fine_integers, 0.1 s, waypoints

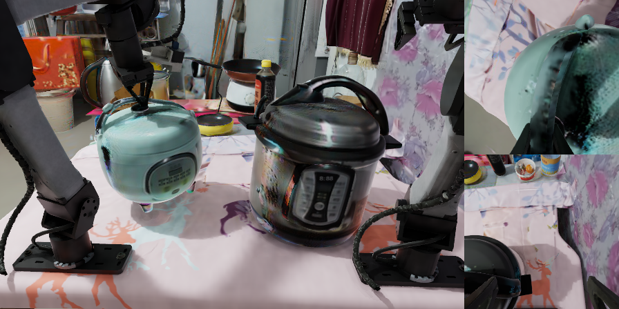R 207 -339 373, 66 0 -75, 0 -100 0, 93. L 231 227 249, 30 -7 -95, -80 -56 -22, 22. Camera -467 -2 437, 91 4 -41, 4 -100 1
20738,-33919,37274,29348,96,11148,9290,23129,22708,24924,-26591,14330,-4607,2192

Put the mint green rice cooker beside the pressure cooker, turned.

20812,-33848,37244,29355,126,11198,9280,21563,17496,24054,-24863,18745,-4519,0
